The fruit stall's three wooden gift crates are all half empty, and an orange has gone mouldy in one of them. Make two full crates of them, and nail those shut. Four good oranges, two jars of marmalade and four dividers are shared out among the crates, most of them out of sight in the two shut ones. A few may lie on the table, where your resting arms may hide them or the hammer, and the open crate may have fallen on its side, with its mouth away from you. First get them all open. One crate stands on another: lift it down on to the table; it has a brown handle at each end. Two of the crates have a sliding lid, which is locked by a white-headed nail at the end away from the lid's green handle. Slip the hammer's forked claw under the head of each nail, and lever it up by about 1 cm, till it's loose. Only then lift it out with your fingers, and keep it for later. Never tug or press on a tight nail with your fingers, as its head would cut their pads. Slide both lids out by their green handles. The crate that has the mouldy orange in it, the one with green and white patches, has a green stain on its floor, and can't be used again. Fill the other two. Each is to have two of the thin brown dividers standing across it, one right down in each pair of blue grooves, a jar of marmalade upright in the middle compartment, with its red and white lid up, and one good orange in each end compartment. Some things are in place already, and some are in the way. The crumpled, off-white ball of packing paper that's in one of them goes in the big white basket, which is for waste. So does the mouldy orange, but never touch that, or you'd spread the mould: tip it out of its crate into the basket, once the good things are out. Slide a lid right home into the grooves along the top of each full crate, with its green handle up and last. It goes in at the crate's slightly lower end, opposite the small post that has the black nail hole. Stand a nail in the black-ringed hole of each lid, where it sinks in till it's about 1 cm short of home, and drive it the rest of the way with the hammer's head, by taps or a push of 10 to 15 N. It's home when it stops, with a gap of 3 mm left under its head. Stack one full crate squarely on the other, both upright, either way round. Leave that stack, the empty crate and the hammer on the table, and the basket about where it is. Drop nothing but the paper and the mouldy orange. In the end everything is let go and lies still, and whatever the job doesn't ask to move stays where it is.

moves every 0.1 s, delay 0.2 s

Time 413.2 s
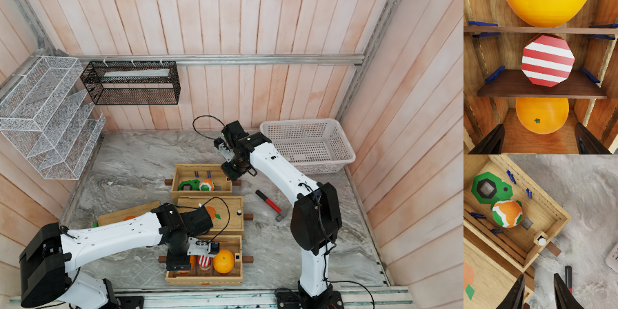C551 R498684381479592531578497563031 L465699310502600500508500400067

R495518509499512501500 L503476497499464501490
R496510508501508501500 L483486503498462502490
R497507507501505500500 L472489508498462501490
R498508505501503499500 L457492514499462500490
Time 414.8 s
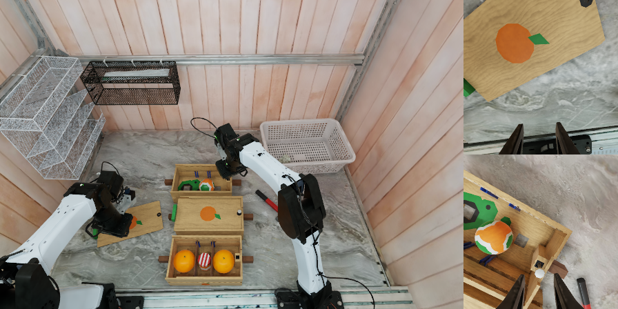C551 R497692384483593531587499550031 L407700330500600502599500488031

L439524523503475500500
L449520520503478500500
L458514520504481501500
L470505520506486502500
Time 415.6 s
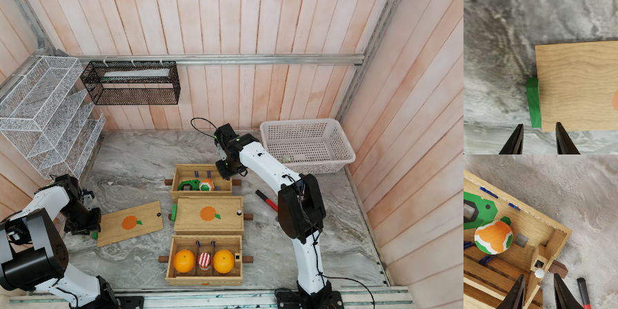C551 R497693384483594531587499550031 L379713336501600499596499528031

L496494508503497501500
L497494507503497500500
L497494506503497500500
L497495505502498500500
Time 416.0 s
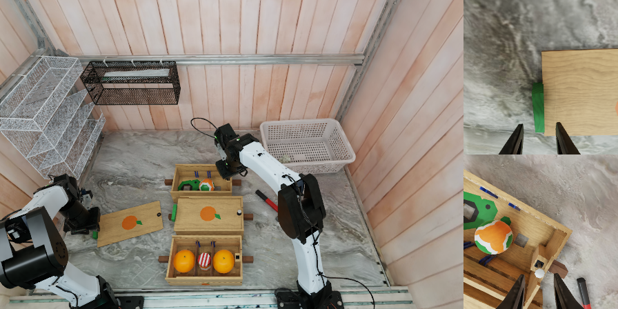C551 R497693384483594531587499550031 L379713337500600500596499528031

L498497503
L499498502
hold
hold
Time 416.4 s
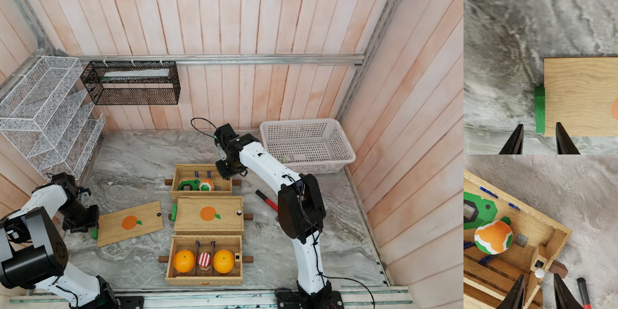C551 R497693384483594531587499550031 L378712339500600503595499530031

hold
R500503501 L499505500500499500500
R499507502 L499509501
R499507502 L499509501
R499507503 L500512500
R499508503 L501513498
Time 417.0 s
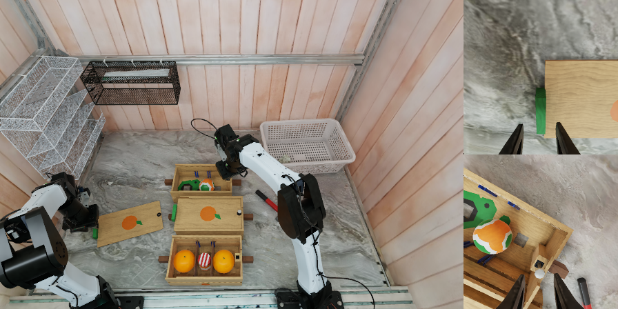C551 R497694383484594531587499550031 L377713340500600503595499531031

R499510502 L501515497
R498510502 L502516495
R498508503 L502515495
R498506503 L502513495
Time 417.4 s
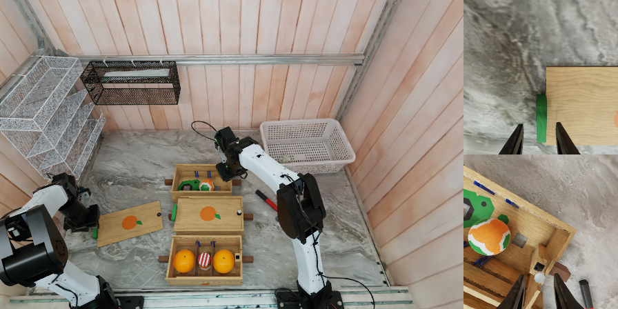C551 R497697383484594530587499550031 L377715340500600504595499531031

R499504503 L502511496
R499502503 L502509496
R498500503 L503508496
R498499503 L503508495
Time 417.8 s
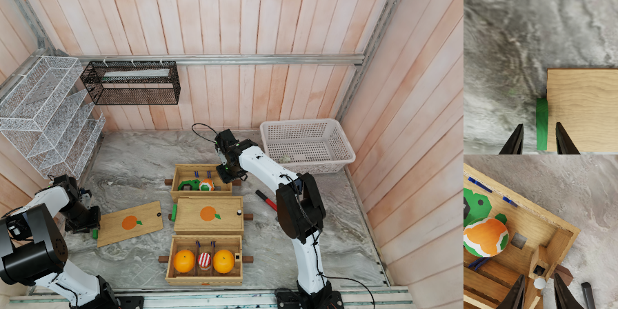C551 R497698383484594530587499550031 L377716340499600504595499531031

R499499502 L503508495
R499499502 L503506496
R499500502 L501503498
hold
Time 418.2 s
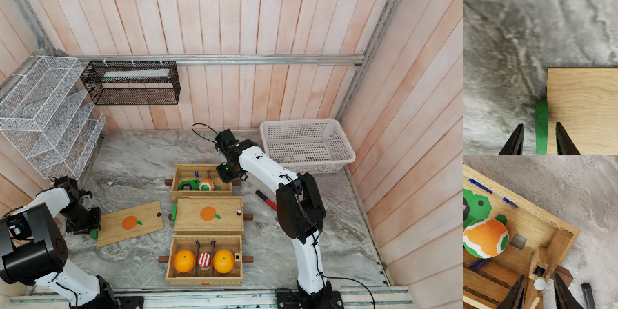C551 R497698383483594531587499550031 L377718339500600503595499531031

hold
R500500500500500500494 L501500500500500500494
R500500500500500500494 L501500500499500500494
R500500500500500500489 L501500500499500500489
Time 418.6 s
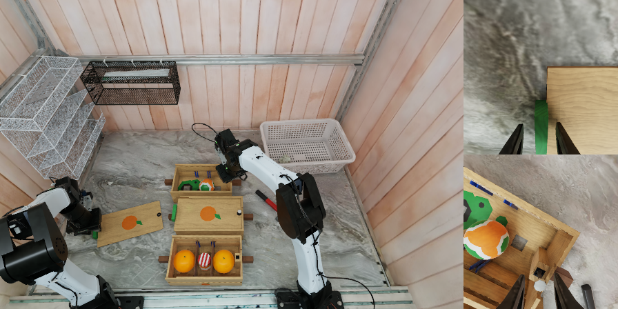C551 R497698384483593531587499550028 L377718339500600503595499531028

R500500500500500500489 L500500500500500500489
R500500500500500500489 L500499500500500500489
R500500500500500500491 L500499500500500500491
R500500500500500500493 L500499500500500500493
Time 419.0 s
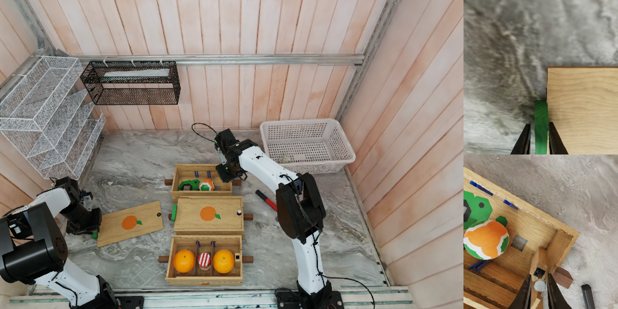C551 R497698384483593531587499550013 L377718339500600503595499532013

R500500500500500500494 L500499500500500500494
R500500500500500500495 L500499500500500500495
R500500500500500500495 L500499500500500500495
R500500500500500500504 L500499500500500500504
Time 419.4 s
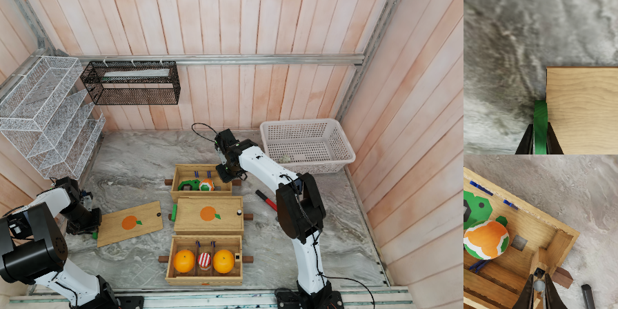C551 R497698384483593531587499550012 L378718339500600503595499532011

hold
hold
hold
R501494498499500500500 L502489496498500499500
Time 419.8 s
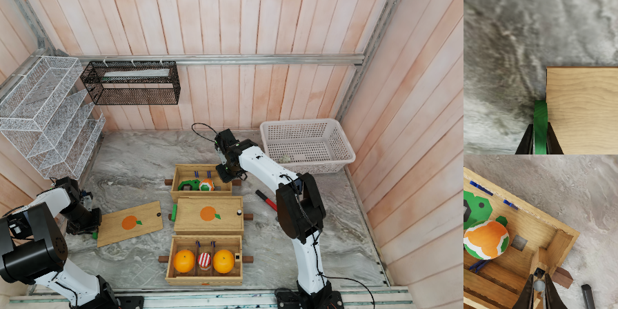C551 R497698384483593531587499550012 L378718339500600503595499532011

R502487496498500499500 L505478491496500498500
R503480495 L506465490497500499500
R503475495 L505454492
R504472494 L505448492
R504468494498501499500 L505448490
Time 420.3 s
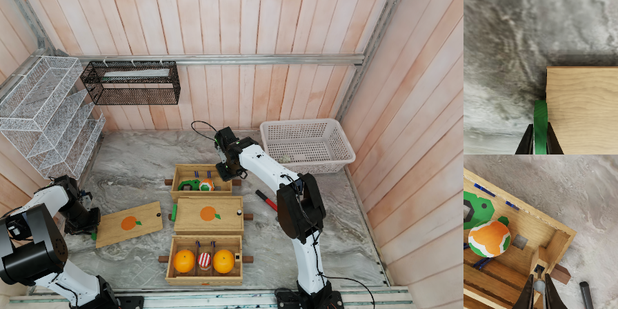C551 R497694384483594531587499550012 L379712336502600499595498532011

R508461478498504500500 L507451487
R512456463497506500500 L509452485498501499500
R515464450496509499500 L509456485498503500500
R515471446495511499500 L509460486499505500500
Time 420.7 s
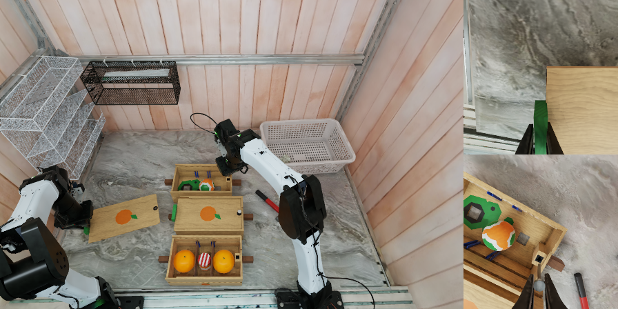C551 R498685381483594531588500548012 L380697335501600501595499532011

R517483447494514498500 L509464486499507500500
R514494465494511497500 L506475489499507500500
R514498466495512496500 L506476491500509501500
R515499464497513496500 L506475491501511502500
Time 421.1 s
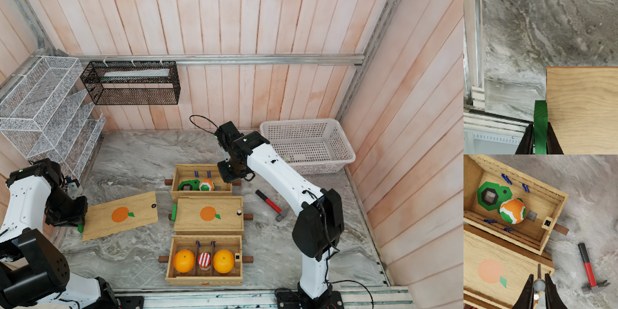C551 R500676366484594529591502541012 L382686332502600499596498529011

R517497454497514496500 L507470492503513503500
R514493466499511498500 L505475494504511503500
R514493468500512498500 L506480492503512502500
R515498466500513497500 L506485491502513502500
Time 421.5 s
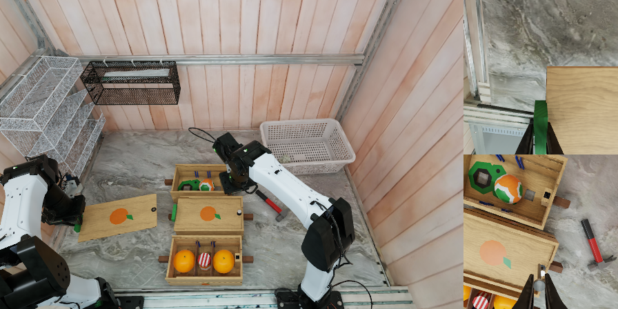C551 R503675354489595528595502532012 L383680330500600500598499521011

R516502457499513496500 L507485491502515502500
R513499468500510497500 L505486495503512503500
R515498469501512497500 L505491494503512503500
R516501467502513497500 L506496493503513503500
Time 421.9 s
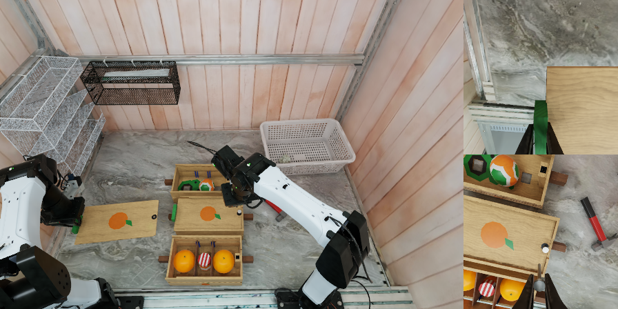C551 R505675343492596528597501524012 L385677327500600500599500511011

R518505458501513496500 L508500490503514503500
R516502469501511497500 L506502492502511502500
R516502471503512498500 L506508492502511502500
R516506469504513497500 L506514492502511502500
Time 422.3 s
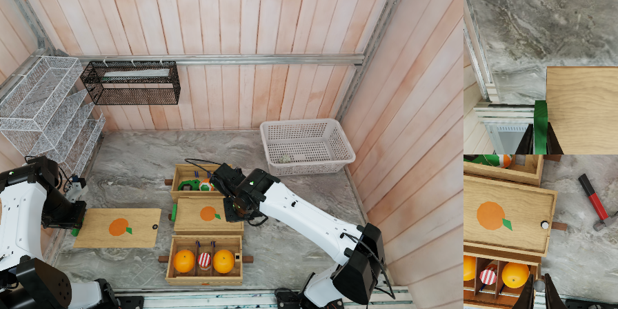C551 R507675331494595529599501517012 L388677324499600502600501501011

R518509461504513497500 L508520489502512502500
R515505472504511498500 L505513494503509502500
R517508475504511498500 L504514497503507502500
R516511476504510497500 L503516499503505502500
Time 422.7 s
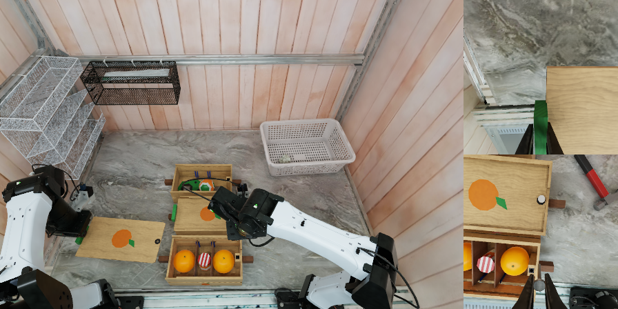C551 R509678320496595531599501510012 L391682319499600500600501492011

R516514473504508497500 L504518497503504501500
R514510477504508498500 L503515498504503502500
R514506487504508498500 L501509502504502502500
R512507493503507497500 L501508502504502502500
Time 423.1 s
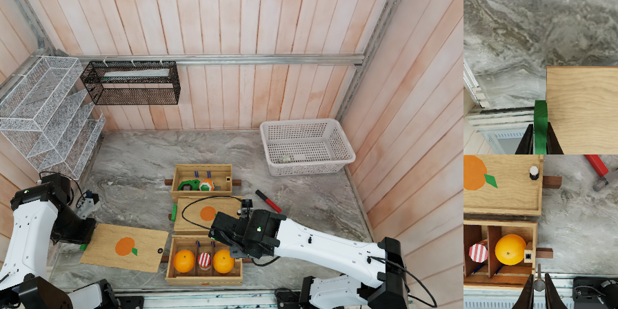C551 R511682310497594533600501505012 L392688317499600500600501490011

R512509496503505497500 L501508502503502501500
R512510496503503496500 L501509501503502501500
R510508496503502497500 L501507501503502501500
R507505498504502498500 L501506502503502501500
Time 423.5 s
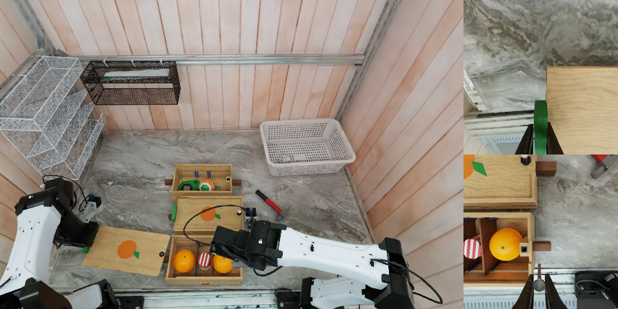C551 R513685307499594533600501501012 L393691317499600500599502489011

R506504500504502498500 L501504502503501501500
R507505501503502498500 L501504502503501501500
R507506501503501497500 L501505501
R508505501503501497500 L502505500
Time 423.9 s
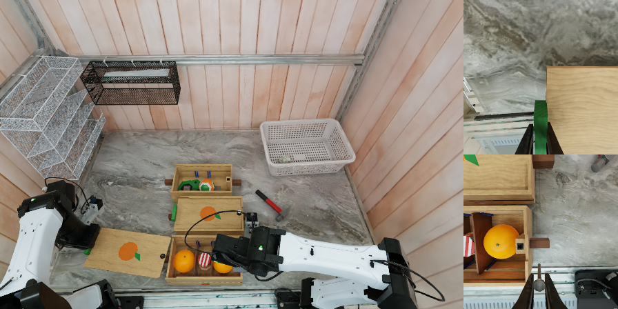C551 R513687306499594533600501501012 L393692316498600501599502489011

R507503501503501497500 L501503501
R506501503503501498500 L501501502
R506500503503501498500 L500501503
R507499503503501497500 L500501502
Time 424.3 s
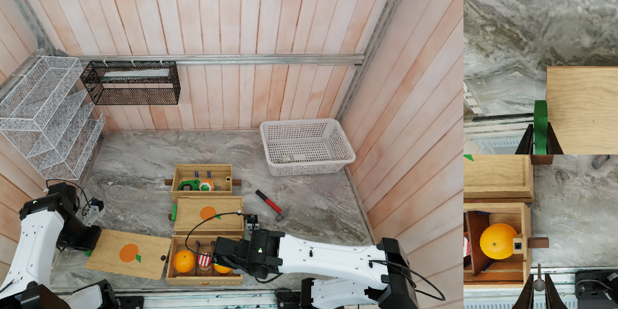C551 R513688305499594533600501501012 L394693316498600501599502489011

R507499503503501497500 L500501502
R507499502503501497500
R506500502502500497500
R505500501
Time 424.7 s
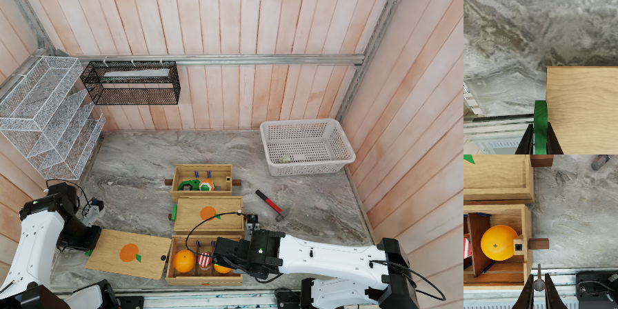C551 R514688306499594535600501500012 L393694316498600502599502489011

R503500501
R502500500
hold
hold
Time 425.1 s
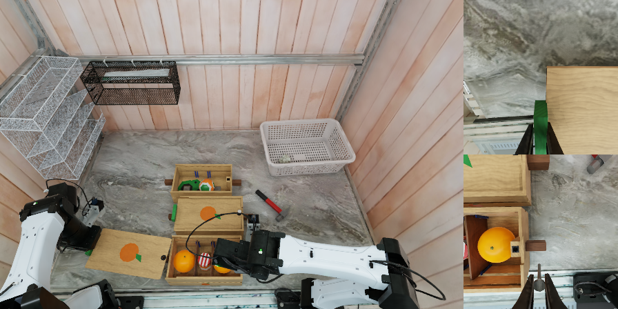C551 R515688306501593536600499500012 L393694316497600503599503488011

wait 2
L501506500
L502513500
L502514500
L501511501
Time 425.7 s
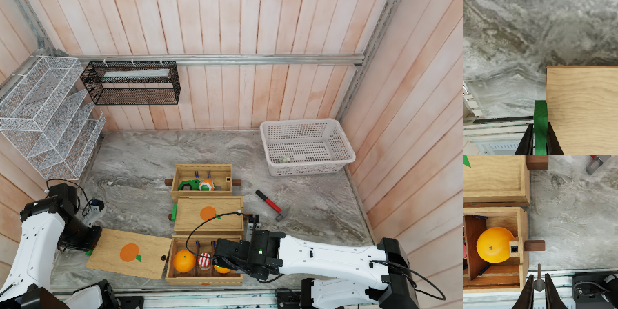C551 R515688306501593536600499500012 L394695316498600503599503488011

L500505506
L499502509
L499501510500498501500
L499500510500497501500
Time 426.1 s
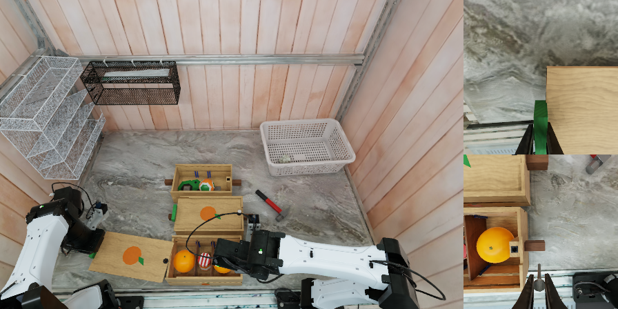C551 R515688306501593536600499500012 L395698316498600503599502487011

L499500505500494501500
L498498499501492502500
L497498493501490502500
L498498489500490502500
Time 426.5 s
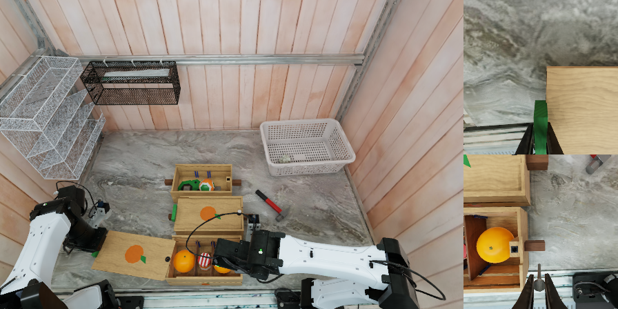C551 R515688306501593536600499500012 L396699317499600502599501489011

L500500486499490501500
L501501485499490501500
L503502487499491501500
L504501489499492501500
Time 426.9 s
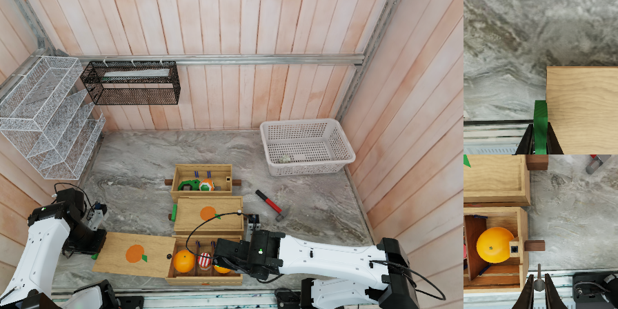C551 R515688306501593536600499500012 L397698314498600503600502496011

L507502492499494501500
L509502495499495501500
L510502496499496500500
L509502497498497500500
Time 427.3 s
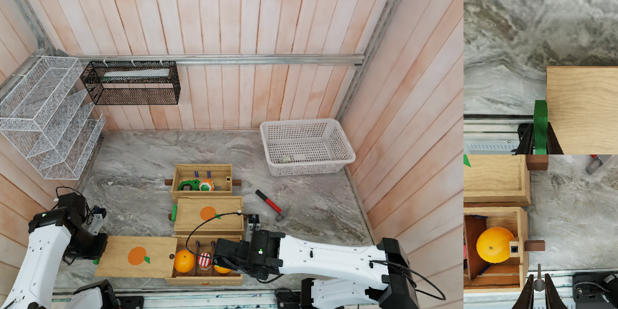C551 R515688306501593536600499500012 L399699312498600504600502501011

L507502497498497500500
L506502497498497501500
L506502497499497501500
L507501497
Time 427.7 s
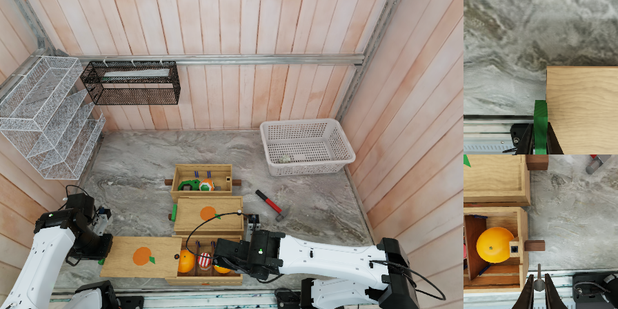C551 R515688306501593536600499500012 L403699311499600504600501501011

L504501498
L502501498499498501500
L501501498
L500501498
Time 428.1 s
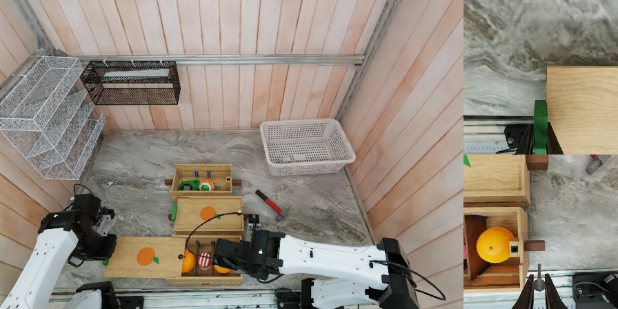C551 R515688306501593536600499500012 L405699311500600504600500501011

L499501498
L498501498
L498501498
L498501498
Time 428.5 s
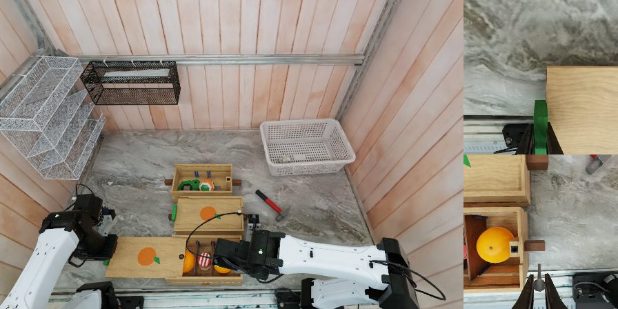C551 R515688306501593536600499500012 L406699311500600504600500502011

L498500499
L498500499
L498500500
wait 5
R496513501501500502500 L501500500
R492526501501500504500 L504500500499498500500
R495538501501500503500 L507500500500497500500
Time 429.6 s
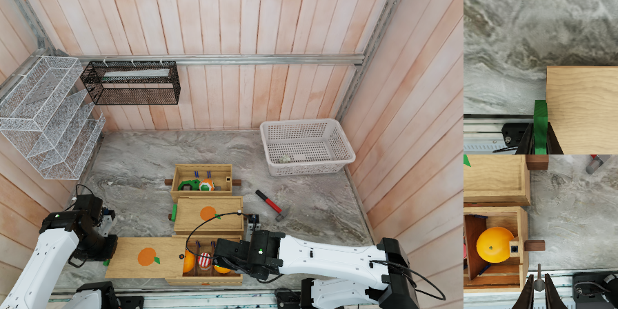C551 R515689306502593536600498500012 L406699311500600503600500502011

R495539501501500502500 L509500500500496500500
R489527501 L514500501500495499500
R482515501 L519500501501494499500
R480507501 L527501502501494498500
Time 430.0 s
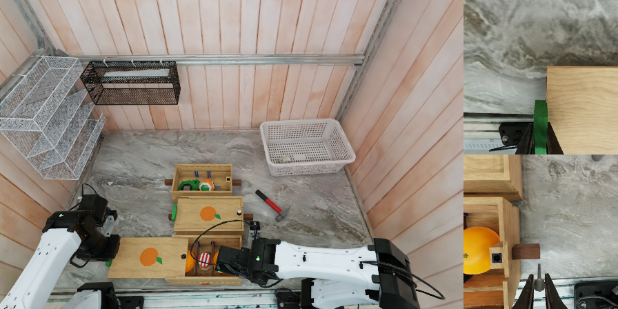C551 R517701305503593535600496500012 L409699310499600503600501503011

R484504501 L533501503501495498500
R489500502 L537501503501496498500
R491499502 L540500503501496498500
R493498501 L542499503501496498500
